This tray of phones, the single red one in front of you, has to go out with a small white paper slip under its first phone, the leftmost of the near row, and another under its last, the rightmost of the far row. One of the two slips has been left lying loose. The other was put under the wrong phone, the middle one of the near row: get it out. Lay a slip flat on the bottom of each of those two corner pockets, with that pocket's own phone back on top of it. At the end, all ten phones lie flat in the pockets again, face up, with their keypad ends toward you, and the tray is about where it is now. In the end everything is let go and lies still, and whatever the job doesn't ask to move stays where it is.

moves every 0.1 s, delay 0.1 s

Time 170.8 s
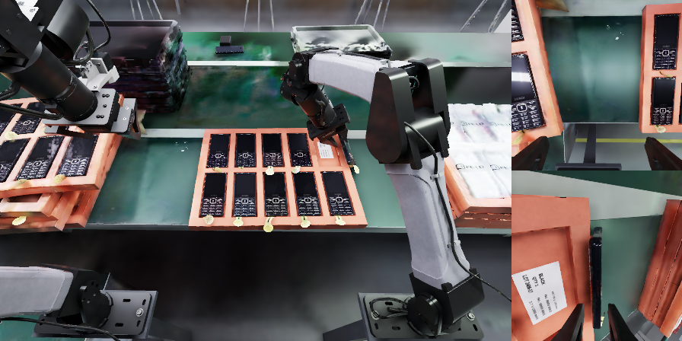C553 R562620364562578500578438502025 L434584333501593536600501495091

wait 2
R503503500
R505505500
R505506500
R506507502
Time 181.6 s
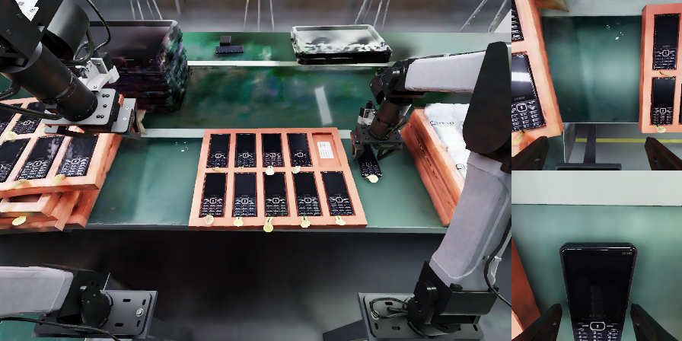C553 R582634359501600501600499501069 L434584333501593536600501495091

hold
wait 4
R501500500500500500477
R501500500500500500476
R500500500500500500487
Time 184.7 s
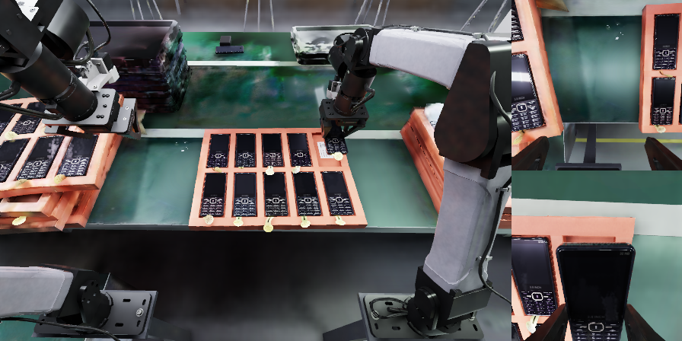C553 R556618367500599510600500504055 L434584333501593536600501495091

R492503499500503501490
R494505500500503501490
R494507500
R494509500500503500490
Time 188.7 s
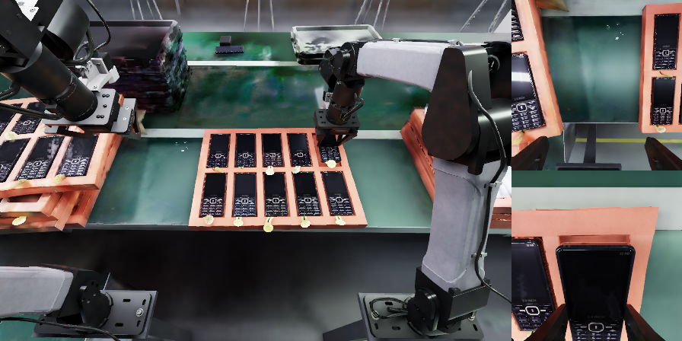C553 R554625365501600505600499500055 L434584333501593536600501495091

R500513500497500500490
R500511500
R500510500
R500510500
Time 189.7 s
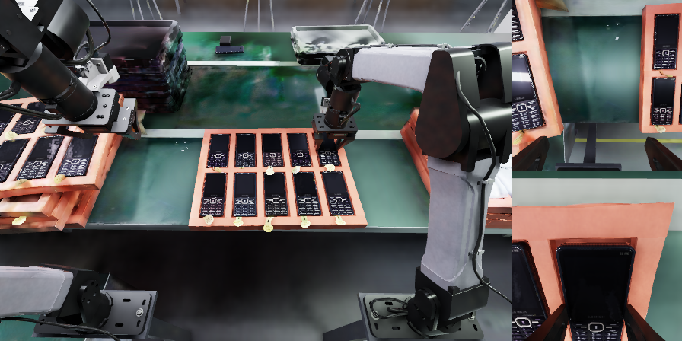C553 R554629365502600502600498500055 L434584333501593536600501495091

R499499501
R498499501
R499499501
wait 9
R499500500500499500514
R499500500500499500508
hold
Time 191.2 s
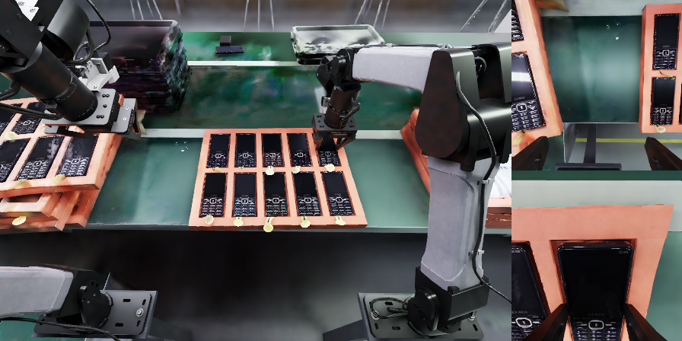C553 R554628365502600502600498501061 L434584333501593536600501495091

hold
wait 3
R500496499
R500492500501500500500
R500480501504500501500
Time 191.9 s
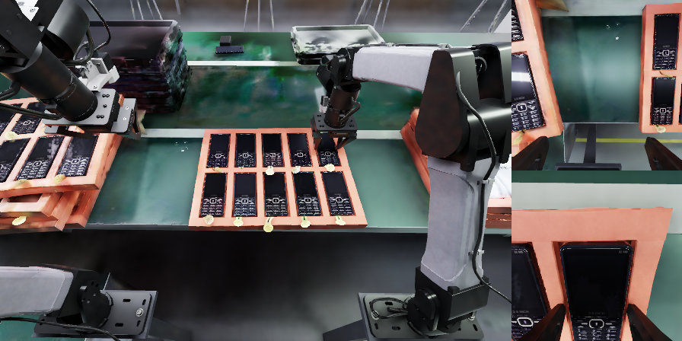C553 R554628365502600503600498501063 L434584333501593536600501495091

R501470501506500502500
R505455497510500503500
R508440494513500503500
R517430481515501502530
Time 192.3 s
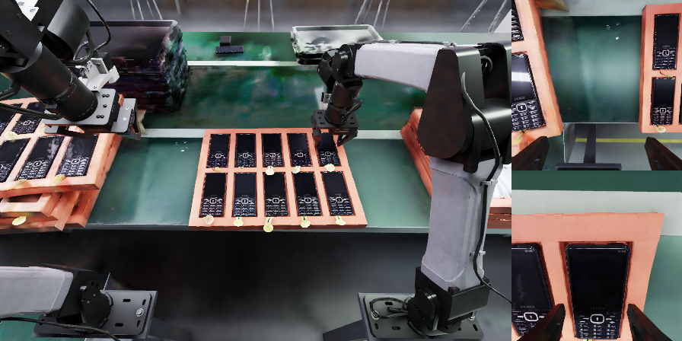C553 R554624366500600507600500502063 L434584333501593536600501495091

R527432469513502500530
R536441459510502499517
R539446457509502498500
R539452455507501497500
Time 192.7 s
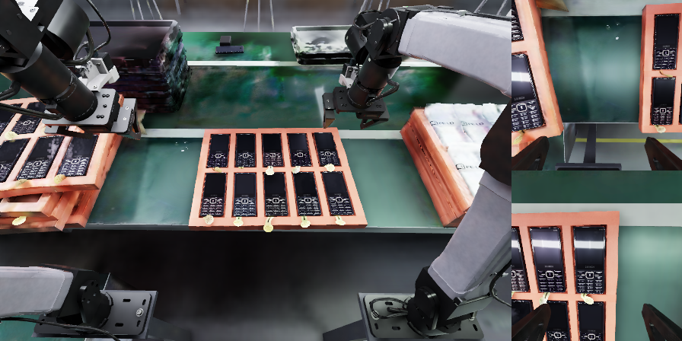C553 R560603360497597523600503500092 L434584333501593536600501495091

R537456455507501496500
R531465460505501496500
R527472464503501495500
R522481470501500495500
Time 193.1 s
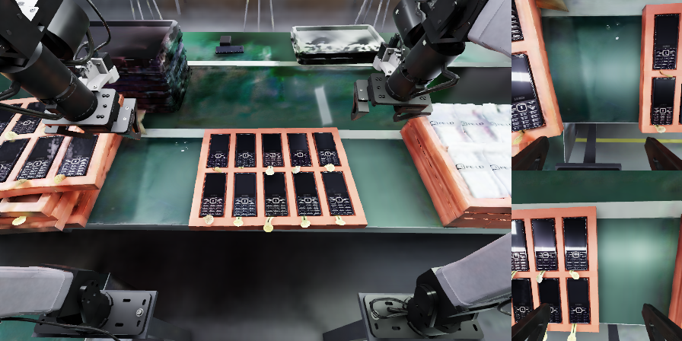C553 R569588350498594533600502499092 L434584333501593536600501495091

R519486474501500496500
R514492480500501496500
R511495483500501497500
R508498487499501497500
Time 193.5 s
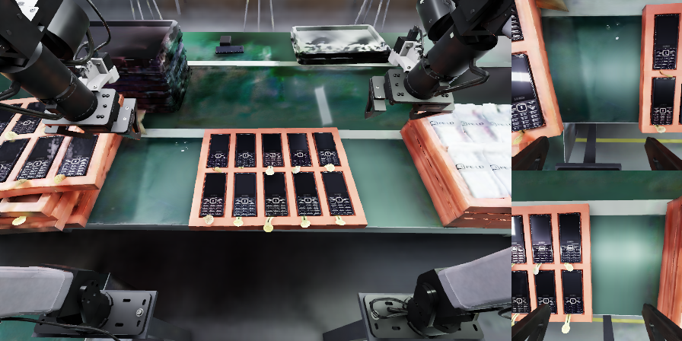C553 R573584345499594535600501500092 L434584333501593536600501495091

R507499488499501497500
R507498488499501497500
R507498489500501497500
R506498490
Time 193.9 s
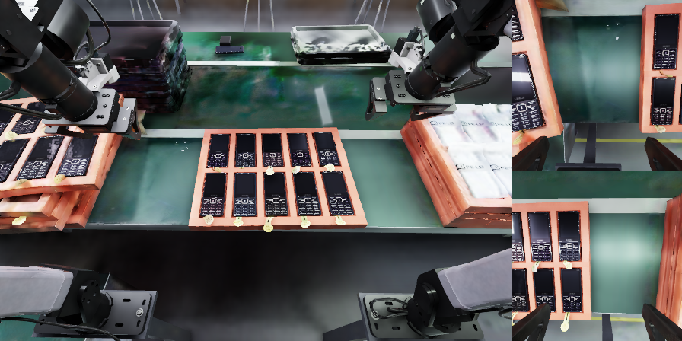C553 R573584344500594534600500500092 L434584333501593536600501495091

R505498493
R503499497
hold
hold
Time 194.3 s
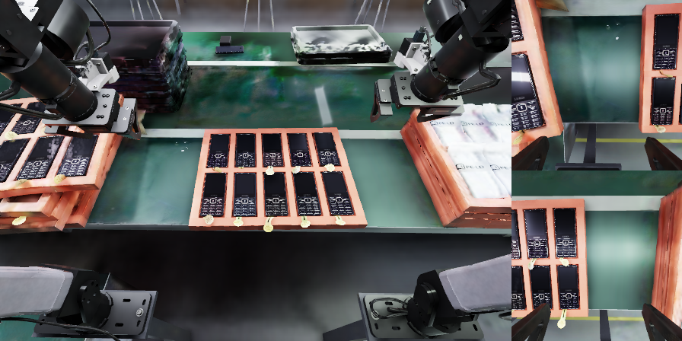C553 R575583342502594534600498499092 L434584333501593536600501495091

hold
hold
hold
hold
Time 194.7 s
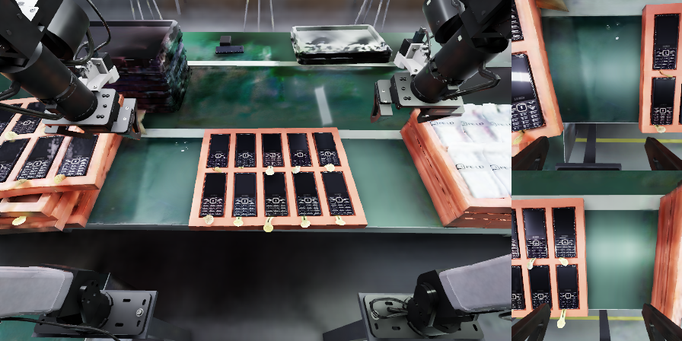C553 R575583342502594534600498499092 L434584333501593536600501495091

hold
hold
hold
hold
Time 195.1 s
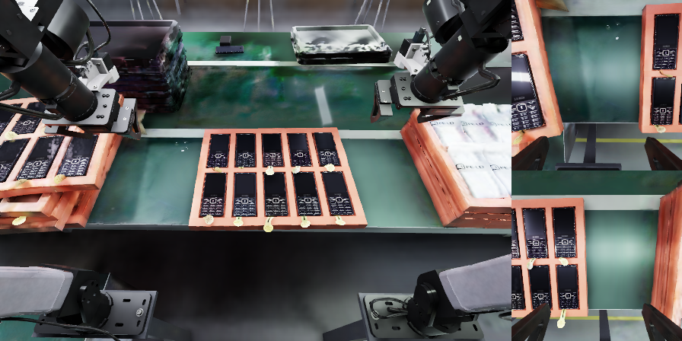C553 R575583342502594534600498499092 L434584333501593536600501495091

hold
hold
hold
hold
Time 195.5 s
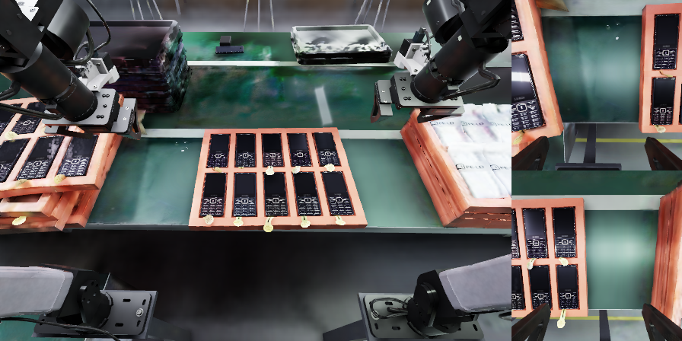C553 R575583342502594534600498499092 L434584333501593536600501495091

done
